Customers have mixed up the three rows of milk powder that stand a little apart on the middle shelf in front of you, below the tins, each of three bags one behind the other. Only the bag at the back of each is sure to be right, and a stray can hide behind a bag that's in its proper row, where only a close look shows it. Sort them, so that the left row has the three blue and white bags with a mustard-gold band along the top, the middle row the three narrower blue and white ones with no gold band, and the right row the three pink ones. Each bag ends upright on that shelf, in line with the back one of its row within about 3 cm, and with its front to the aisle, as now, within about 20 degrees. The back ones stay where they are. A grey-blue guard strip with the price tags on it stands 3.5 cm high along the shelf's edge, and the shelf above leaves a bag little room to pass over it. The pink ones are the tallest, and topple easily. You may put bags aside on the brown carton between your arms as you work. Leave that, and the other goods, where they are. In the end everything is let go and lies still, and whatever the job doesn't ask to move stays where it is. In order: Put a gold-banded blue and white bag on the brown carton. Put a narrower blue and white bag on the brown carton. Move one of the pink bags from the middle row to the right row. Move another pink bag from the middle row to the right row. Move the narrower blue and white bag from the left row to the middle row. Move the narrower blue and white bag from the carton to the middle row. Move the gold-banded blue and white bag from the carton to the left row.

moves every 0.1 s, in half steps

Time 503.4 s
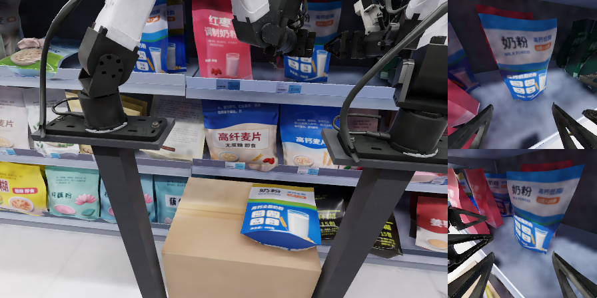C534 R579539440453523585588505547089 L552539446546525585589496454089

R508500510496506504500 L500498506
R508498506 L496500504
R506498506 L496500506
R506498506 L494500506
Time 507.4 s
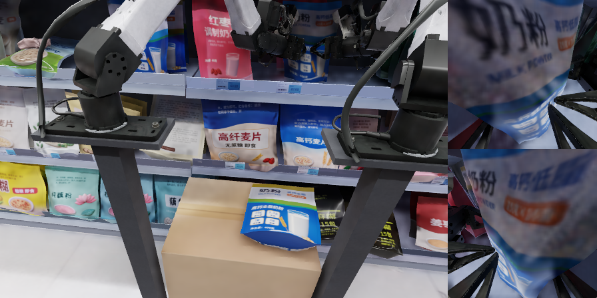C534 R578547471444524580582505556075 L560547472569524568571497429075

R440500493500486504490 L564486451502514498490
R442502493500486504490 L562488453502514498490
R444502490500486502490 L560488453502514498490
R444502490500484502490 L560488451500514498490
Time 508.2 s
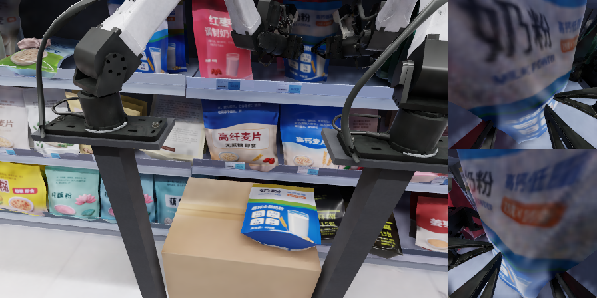C534 R578547471445523580583505555065 L560547472569524568571496429063

R441502489500484502495 L560490451502514500495
R441502489500484502495 L560490451502514500495
R433474477504480502505 L565450435508516496505
R426448463508478502500 L570410417512516493500
R427430443512480501500 L571384393516518489500
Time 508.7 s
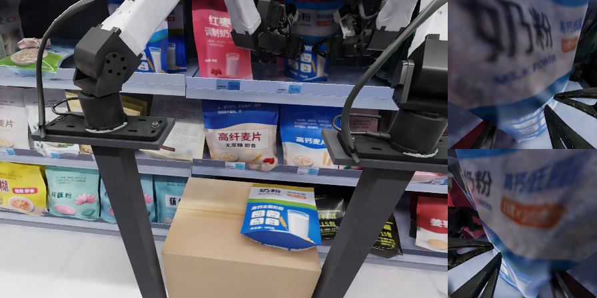C534 R578546470446524581584505555065 L560547471569524568571496429063

R427412423516480499500 L570360371519520485500
R426406415516478501500 L564350363519522481500
R428402411518478501500 L560344361517524479500
R428414421516478501500 L556356371515524481500
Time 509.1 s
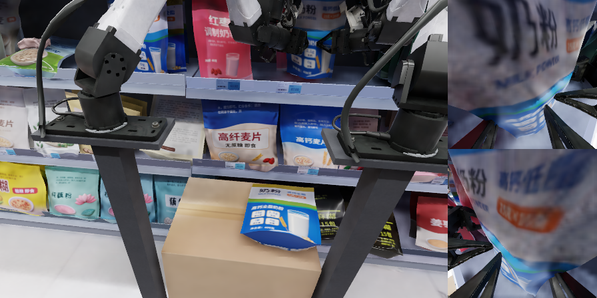C534 R578539459448523583585502553065 L560540461569522568570498429063

R431432429512478503500 L557374381513524483500
R434450449510478504500 L558390399513524483500
R434460463508476504500 L560400413511524483500
R437462471508476504500 L563402423511522483500
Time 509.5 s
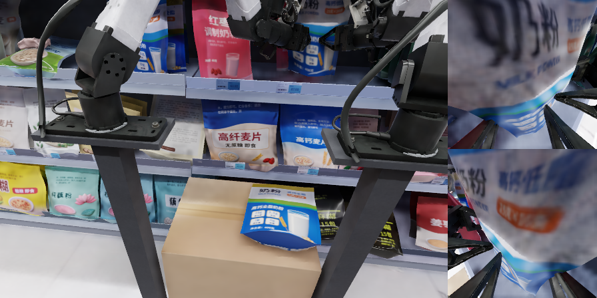C534 R577536455449522583585501552065 L559537456570522568570498429063

R437462473508476504500 L563402425511524483500
R437460475508476504500 L563400425511524483500
R437460473508476504500 L563400425511524483500
R437460475508476504500 L563400425511524483500
R437460475508476504500 L563400425511524483500
R428456451506472506500 L562392401511526481500
R421450427504468510500 L559384379509528482500
R416450404504466510500 L556384355507530482500
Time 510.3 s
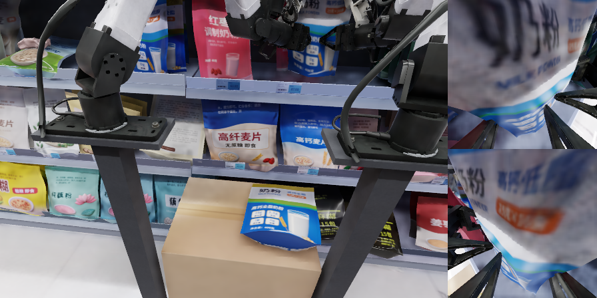C534 R576535451449522583585502552065 L558536452570523568570499429063

R413452392506464510500 L555388343507532480500
R409462382504462510500 L555398333507534480500
R407468378504462510500 L555402329507536478500
R412466370508462510500 L550400328509534476500
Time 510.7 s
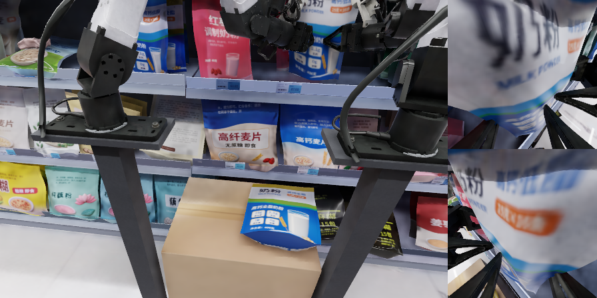C534 R574534437448524582585505552065 L556535438570524567570499428062

R418464363514462509500 L546398324513534475500
R392478369506464510500 L521412333505534476500
R365490380498464510500 L493424346497534476500
R330522403479464513500 L457458380479534481500
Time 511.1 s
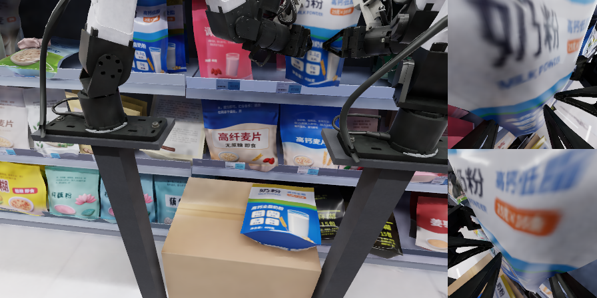C534 R566535422447525581585506553065 L548535423570526567569497428062

R310556420461466516500 L434492407465534486500
R297558443455468518500 L428510421457538486500
R296546455459472520500 L431514425457540484500
R298548453457472524500 L435528423455542484500
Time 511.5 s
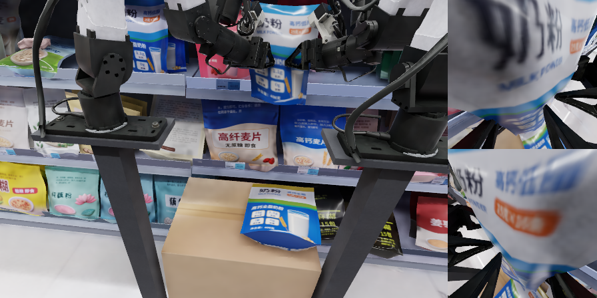C534 R542548418446543572584521551065 L524548419567545559572481433062

R300548451457474526500 L439540423453542486505
R306548452457474530500 L444556418449540484500
R310548452457474534500 L448568416447540484500
R318554454456476536500 L461574428449538480500
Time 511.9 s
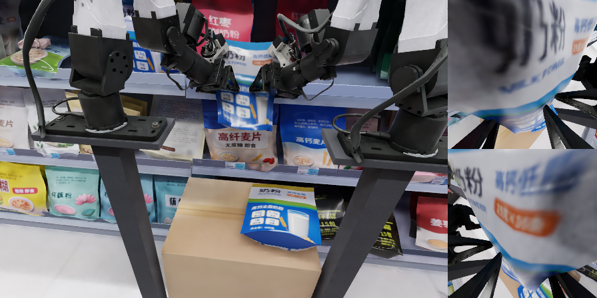C534 R521566412444560557583537542065 L502566413565564542573464442061

R320556454454478538500 L469574437449536476500
R320552450452476540500 L473576433447532472500
R320548448450478542500 L477578433445528468500
R338550447450480542500 L493580426444526462500
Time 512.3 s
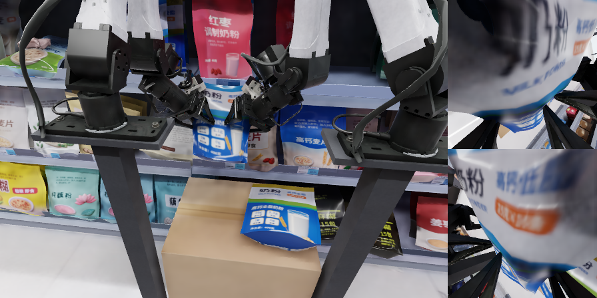C534 R505589403443574536582550528065 L487589404563576517574447458061

R349554445448484540500 L504582420442522460500
R369556438444486539500 L522584411442518456500
R381556437444488537500 L532582409442512455500
R389556439443488535500 L538580408442506455500
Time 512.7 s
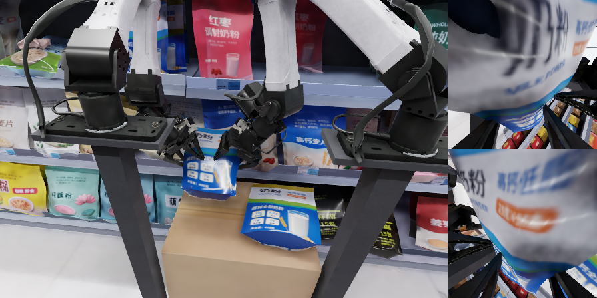C534 R500612390444582511583556507064 L481613392565575488572434477060

R389554443444488537500 L538576410440500457500
R392538465460490538500 L541558430456496458500
R395522483474490537500 L542540452470492461500
R394496505490490540500 L543518472484492463500
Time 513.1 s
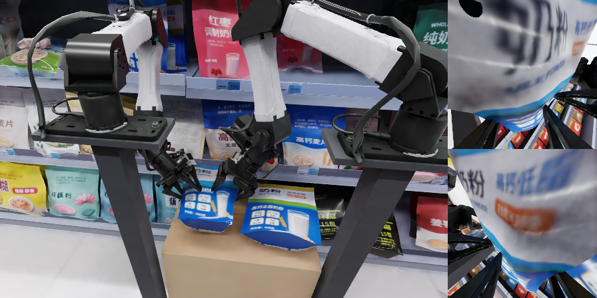C534 R498631381445583493583555493064 L479632382567569472570429491060

R391482521500492542500 L544506488494492464500
R393458527504492542500 L546482494497490466500
R395440529504490540500 L546462492495490466505
R395428531506490540500 L546452492493490466500
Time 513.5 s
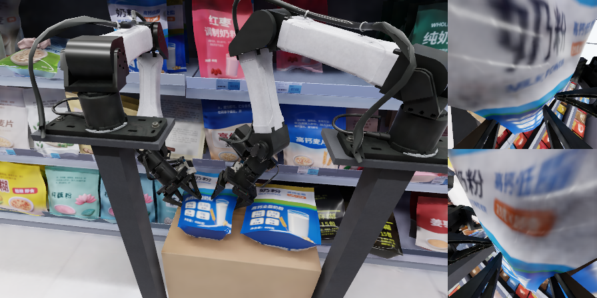C534 R498636380444583493583555490064 L479638382567569473569429490060

R395428533506488540500 L546450492491490466500
R395428531506488540500 L546450492491490466500
R395426531506488540500 L546450492491490466500
R395426531506488540500 L546450492491490466500
R395426531506488540500 L548450492491490466500
R425432529503492532520 L532448489491492474524
R455438528501498522520 L517446487489494484524
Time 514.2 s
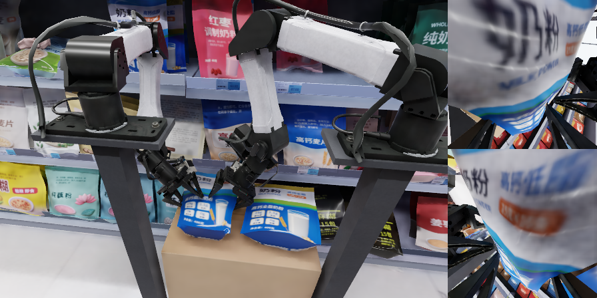C534 R497635380442581492582557490078 L480637382569567473568427491076

R497454518496502508511 L495454484490496496513
R542474510494510490500 L471464485494502508500
R553456514498510492500 L454452490496502506500
R555438518502508496500 L444440496498502504500
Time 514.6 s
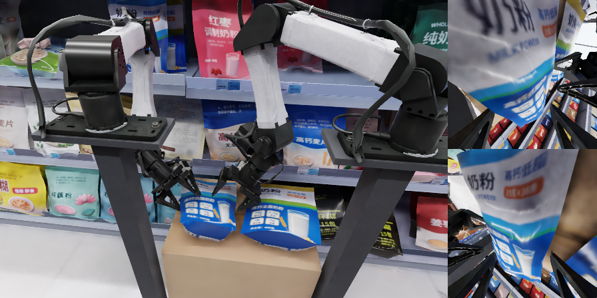C534 R502633378445583488583553485083 L476633379569566470568427498083

R533408525514502497500 L457416514514504499500
R511386530524498497500 L471402527528508499500
R503376532530498495500 L489382530532508497500
R505376530532500493500 L497374530532504497500
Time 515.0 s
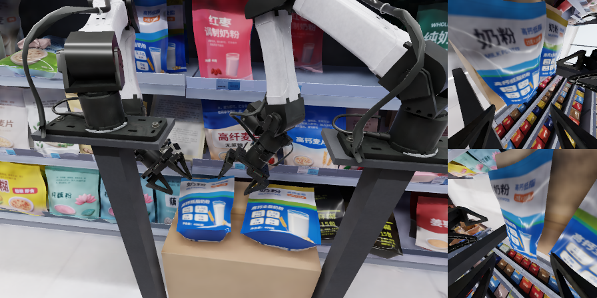C534 R505617381445584495583554489083 L471619383569569477568428489083

R512378554544502496500 L508364542540502498500
R518378581558502499500 L516358555548502500500
R525376603572500501500 L523354571558500501500
R531376613578498499500 L529352577562496501500
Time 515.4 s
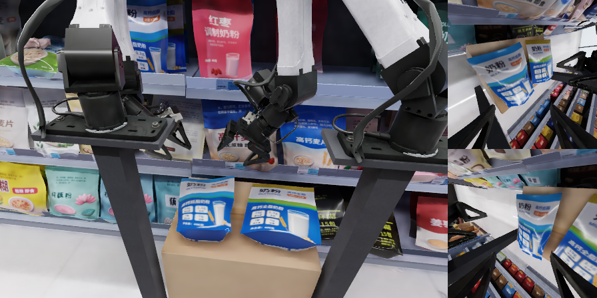C534 R505598391442580516581558505083 L471598395567575500570438466083

R537370604580496494500 L531350567560494497500
R536364595580494490500 L531350557558494493500
R536354581577494487500 L528352549556496490500
R535350573575498483500 L528352547558498487500
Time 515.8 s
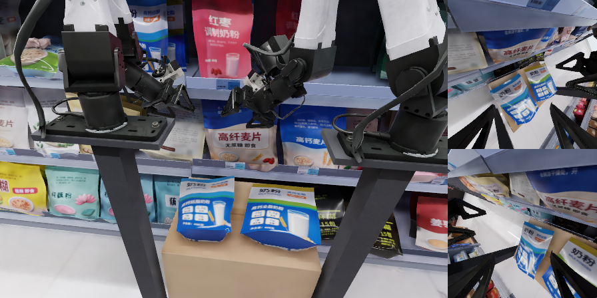C534 R507577404441569542580551531083 L474574409566569530572455446083

R535346571577502483500 L530354541560498487500
R539346568579506481500 L532358537562498487500
R541362560579512481500 L533376531560496487500
R540372554581516480500 L531394525557492485500
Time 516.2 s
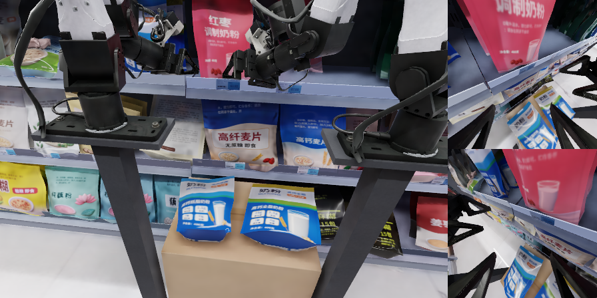C534 R507552416442547567582531549083 L477549422567545559571483432083

R544398550573520479500 L531422517545490484500
R546420544565522479500 L527444515535488484500
R540446546545518484500 L519480523515490487500
R538480546523514487500 L513514527496492490500
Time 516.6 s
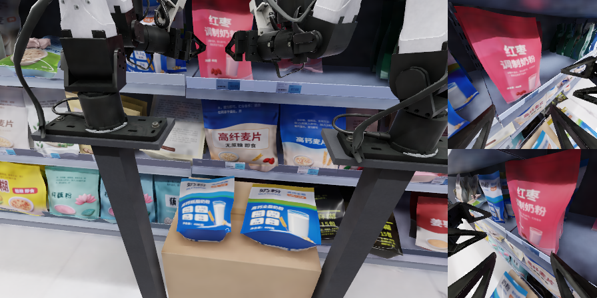C534 R510539423448526582585510551083 L480538429567523570573497431083

R531500533510512490500 L507518520490494494500
R521486527508510496500 L507500514496496496500
R515484513508506500500 L506494502
R515486511506506500500 L508496498
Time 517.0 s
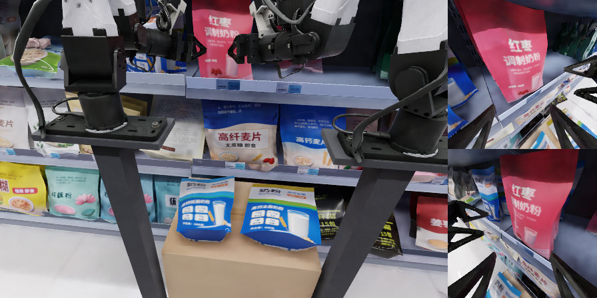C534 R511540426450526583586506550083 L480539431566524571574495433083

R516488509504508502500 L508496496
R516488509504508502500 L508496496
R514488507504506502500 L506496498
R510490506502506502500 L502496498
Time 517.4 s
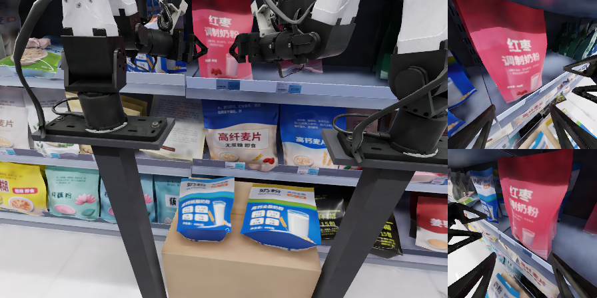C534 R512539427451525584587506549083 L481540431566525571574494433083

R508494504 L502496498
R504494502 L500496498
R502494500 L500496498
R502494500 L500496498
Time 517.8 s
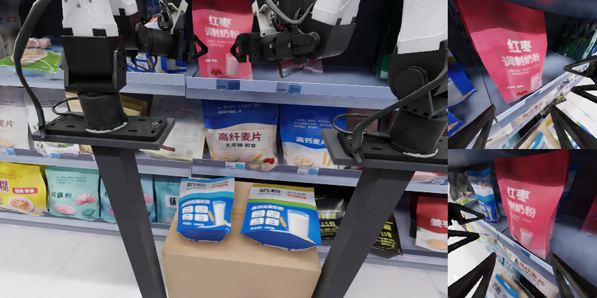C534 R513539427453525585588505547083 L481539431566524571574494433083

R500494498
R500494498
R500496498
hold
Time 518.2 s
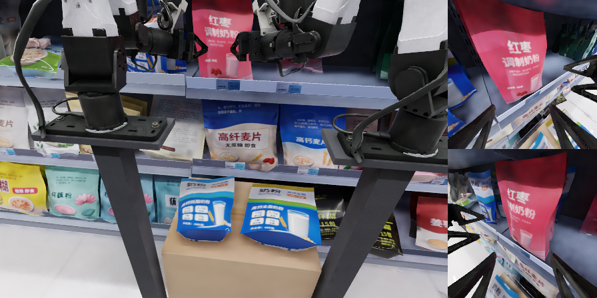C534 R513538427453524585588505547083 L481539431566524571574494433083

hold
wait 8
R503514516496498494509 L505514516496500506509
R506526536491498488509 L511526532492502510509
R507532566489496484505 L519526567497504516505
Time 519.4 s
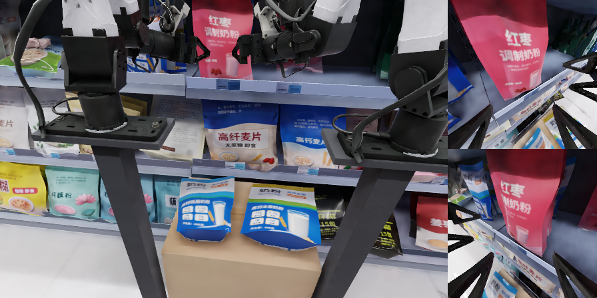C534 R516541430456530585589505545091 L482542432566529569574491433091

R500526592493494484500 L522526597501504520500
R490526589495488486500 L526522593503506518500
R481524573498484490500 L529514579505510514500
R472514557500480494500 L529506565506512508500
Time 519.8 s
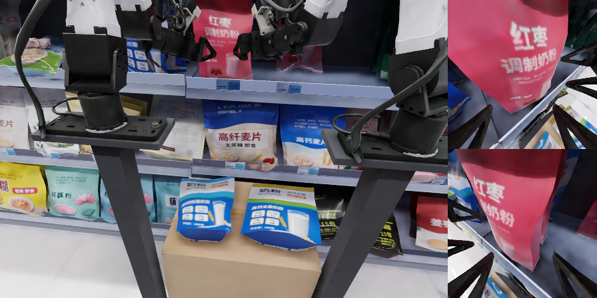C534 R516543443456534583589502546091 L486545445567535566571496430091

R468510549502480496500 L527502559506510506500
R470508543502480498500 L524502549506510504500
R472510539502482498500 L526502543504510502500
R479514527500486496500 L519506529504510502500
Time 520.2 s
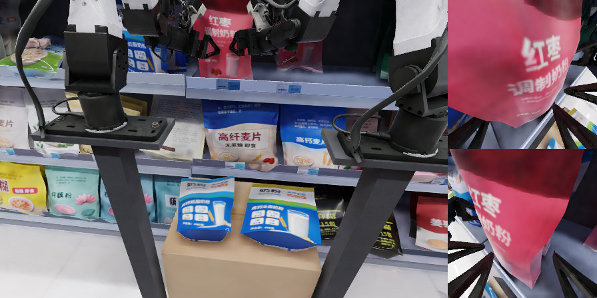C534 R513542450451532581586502551091 L489544451568534564569498428091

R483518517498488496500 L515508519502508500500
R488518509498490496500 L511510512
R490518508498492496500 L509508512
R492520510500494496500 L509508512
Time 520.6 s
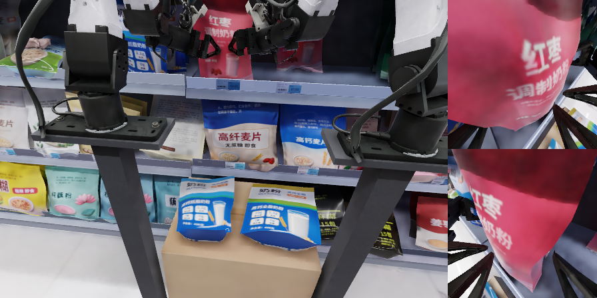C534 R512542450449533579585502553091 L490544452569534563568498427091

R490518510500494496500 L507508512
R494514506 L504508508
R496506504 L504504504
L504500502
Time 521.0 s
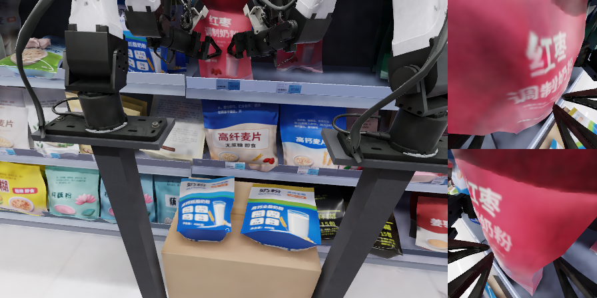C534 R512544451448534578583501555091 L490545453570534562567498426091

L502498502
hold
hold
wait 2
R486494497500498502495 L512498495500502500495
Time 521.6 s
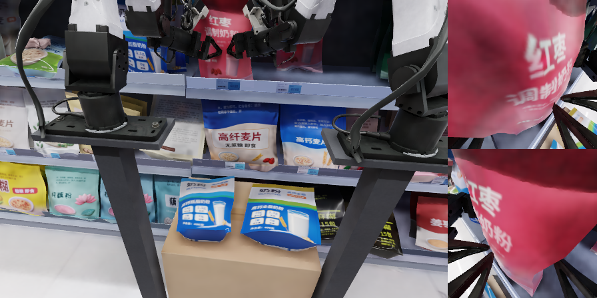C534 R511544451448534578583500556090 L491545453570534562567498425090

R470488493502494504495 L526496491502506500495
R459486488502492504490 L535494486502508500490
R449484484502490504490 L541492482502512498490
R449486482502488504490 L539492482502514498490
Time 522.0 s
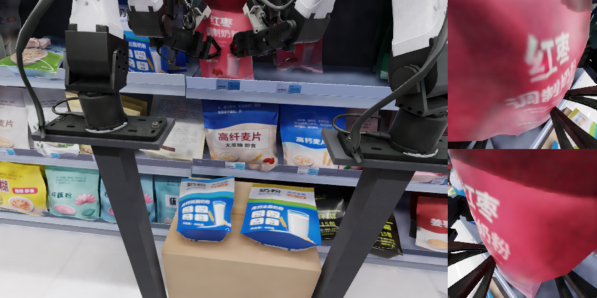C534 R512543452449533579584500554080 L492545454569535563568500426080

R449486480502488506490 L537492480500514496490
R449486480502486506490 L535492480500514496490
R449486480502486506490 L537492480500514496490
R449486480502486506490 L537492478500516496490
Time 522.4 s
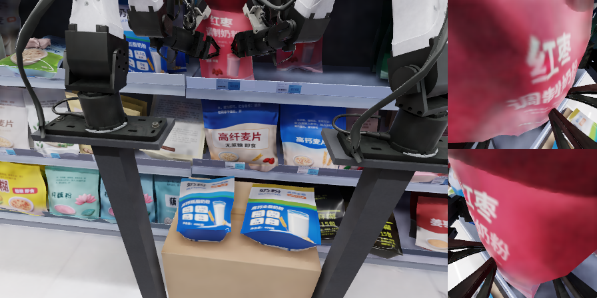C534 R512543452450534580584499554074 L492545454569535564568500426075

R449486480502486506492 L537492478500516496491
R449486480502486506495 L537492478500516496495
R449486480502486506495 L537492478500516496495
R429436475511478512505 L553452476510522492495
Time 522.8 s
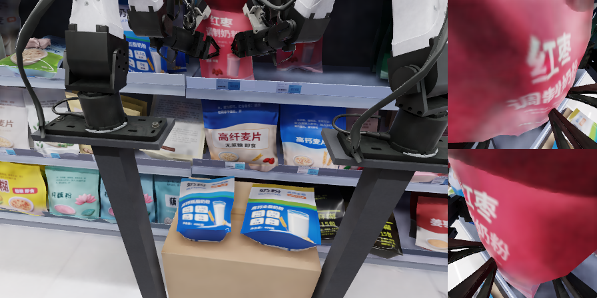C534 R512543452450534580584499554073 L492545454569535564568500427074

R411388470519472517500 L569412471518528489505
R410410454523472515500 L562430459522526489500
R409432440528472511500 L556448450528524489500
R411442434530472511500 L552458444528522489500
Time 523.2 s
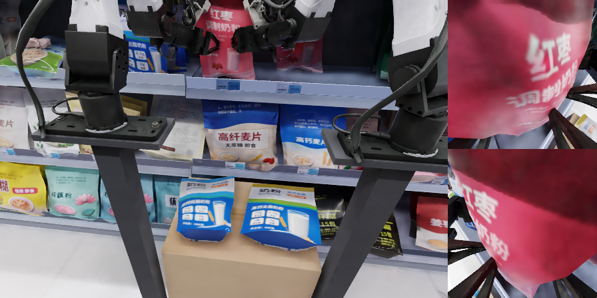C534 R512538452450526583585494553073 L491540454568526568569508428074

R415462428522470509500 L549480438518522491500
R415470436514468509500 L552488446510524494500
R417476442506468510500 L554494452502524494500
R415482444502468510500 L554498454498524494500
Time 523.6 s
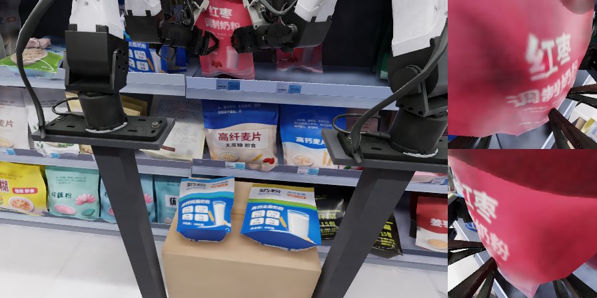C534 R511537451451521584585490552073 L491538453568521570569512429074

R415480444502468510500 L554498454498524494500
R418478446502468510500 L554496454498524494500
R418478446502468510500 L554496454498524494500
R416478446502468510500 L554496456498524494500
R418478446502468510500 L554496456498526494500
R415476438510468510500 L558494445504528494500
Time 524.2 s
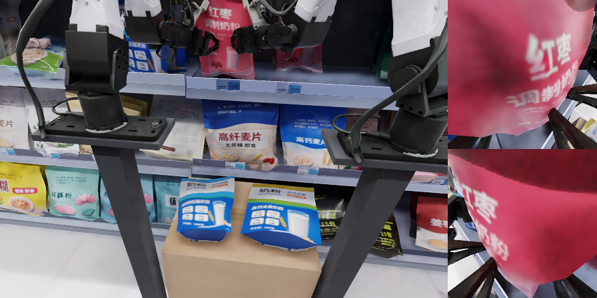C534 R511537451451520585585489552073 L491538453568520570569513429074

R413476430518466509500 L559494435512530491500
R412474418528464507500 L561494421520532491500
R410476408532462505500 L560498411524534491500
R410446400524462503500 L562470401514536491500
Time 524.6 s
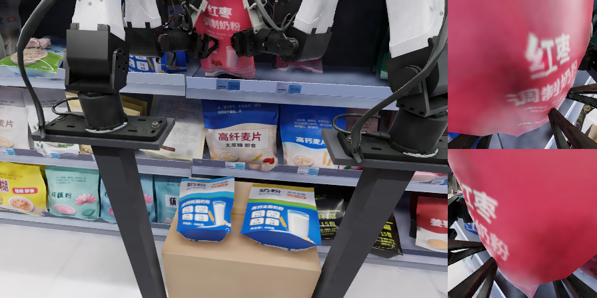C534 R511535447451509587585481550073 L491537449569508572570522432074

R409414396516460503500 L561442395504538494500
R411392386506462508500 L557418385496538494500
R415370382505462516500 L553394382500538494500
R419386377495464518500 L551410376492538492500
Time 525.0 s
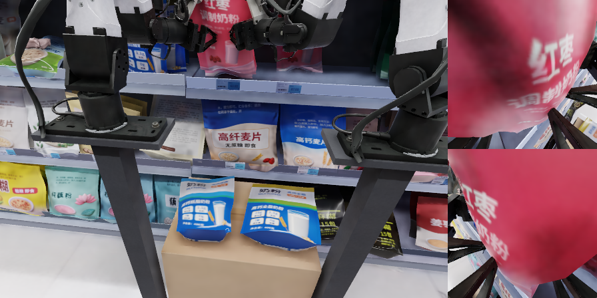C534 R510528437451514586584481551073 L489530439568515572570517430073

R422410375485464521500 L551434374484536493500
R455420376477464521500 L579424378482536491500
R487420380473464523500 L605402385483536489500
R529428393481464523500 L650412397489534486500
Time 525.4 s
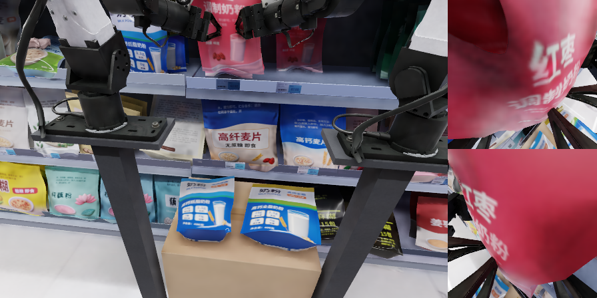C534 R515524424451529582584491553073 L495526426568529567569505428073

R558438407491462524500 L680422414495532484500
R575460421499462520500 L699434423499528480500
R575478427503460516500 L701440425501526476500
R575488431507458514500 L701446425501524474500
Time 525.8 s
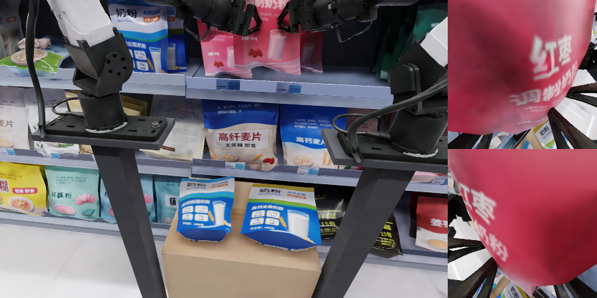C534 R540522418452532582586498552073 L519523420569530566568505427073

R575492431507458514500 L703444423501524474500
R575488439507458514500 L705442421499524474505
R576482449511458514500 L703438419499524474500
R549478474521458511500 L675438438507524474500
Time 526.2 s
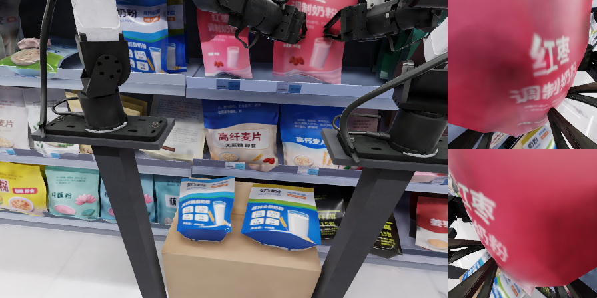C534 R565526413451533581586503551073 L544526415569531566568505427072

R522470499532458507500 L646436460513524471500
R480476509530460505500 L607438475515526471500
R454486508522464505500 L583442478513530475500
R440484497514466507500 L569442467509532478500
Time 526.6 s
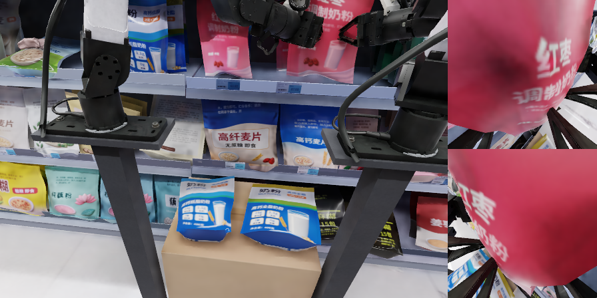C534 R573527417449526582584496554073 L552527419567525570570508429071

R437482487510468510500 L566438459507534480500
R435478481508468510500 L566434453505534480500
R435478479506468510500 L566434451505534480505
R435480479506468510500 L564436451503534480500
